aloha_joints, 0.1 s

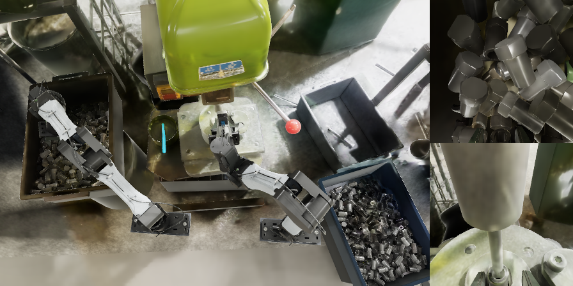R joints 52 92 40 32 39 12, 344 32 156, 95 18 -27, 19 -98 1, 31. L joints 48 139 124 -72 -31 28, 256 649 74, -35 38 -85, 27 -83 -48, 28. Camera -102 -1 1170, 34 5 -94, 7 -100 -3
[0.844, 2.419, 2.161, -1.252, -0.545, 0.493, 0.30, 0.902, 1.608, 0.695, 0.557, 0.681, 0.217, 0.34]

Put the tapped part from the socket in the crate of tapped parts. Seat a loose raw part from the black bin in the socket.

[0.858, 2.406, 2.108, -1.226, -0.539, 0.514, 0.30, 0.887, 1.621, 0.726, 0.551, 0.646, 0.212, 0.35]
